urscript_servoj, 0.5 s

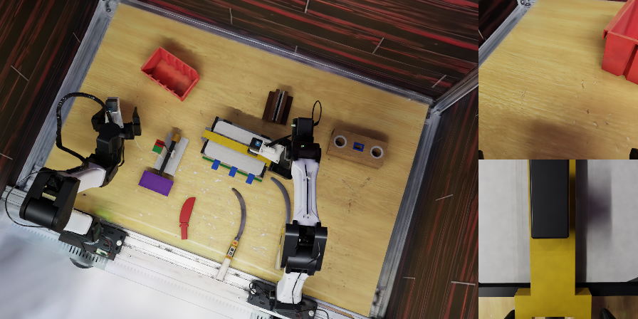R joints 14 115 92 -60 -19 -71, 380 -151 96, 2 34 -94, 100 -6 0, 53. L joints -1 91 22 41 -20 -6, 373 354 75, 83 32 -45, 33 -94 -6, 94. Camera 69 -144 1469, 20 7 -98, 33 -94 0
servoj([0.2469, 2.0065, 1.6070, -1.0558, -0.3235, -1.2391]) # right
rq_move(110) # right
servoj([-0.0242, 1.5881, 0.3785, 0.7137, -0.3444, -0.1066]) # left
rq_move(0) # left

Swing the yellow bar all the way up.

servoj([0.2463, 2.0092, 1.6069, -1.0593, -0.3268, -1.2398]) # right
rq_move(154) # right
